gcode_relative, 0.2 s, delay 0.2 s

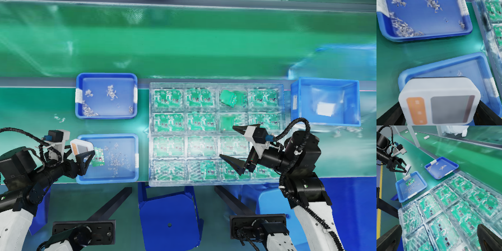R 306 -165 204, 38 85 -37, 83 -49 -27, 94. L 286 300 84, 50 -42 -76, -25 -91 34, 77. Camera 295 -2 816, 10 -7 -99, -1 -100 7

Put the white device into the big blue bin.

T1 G91 G1 X3.2 Y19.4 Z-9.8 A3.5 B-3.8 C6.0 S94.0
T2 G91 G1 X0.2 Y-25.5 Z5.4 A-7.7 B0.5 C-0.5 S37.1
